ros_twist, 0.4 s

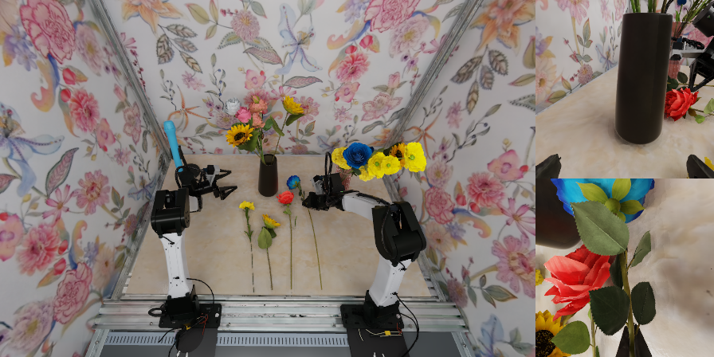R 424 -117 49, 37 56 -74, 16 -83 -54, 3. L 503 211 112, 37 -93 0, -93 -37 2, 93. Camera -117 55 881, 63 -1 -77, 0 -100 1

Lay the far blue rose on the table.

right_twist: {linear: {x: -0.001, y: 0.003, z: -0.041}, angular: {x: 0.01, y: 0.00, z: 0.00}}
right_gripper: {position: 0.000}
left_twist: {linear: {x: 0.000, y: 0.000, z: 0.000}, angular: {x: 0.00, y: 0.00, z: 0.00}}
left_gripper: {position: 0.093}
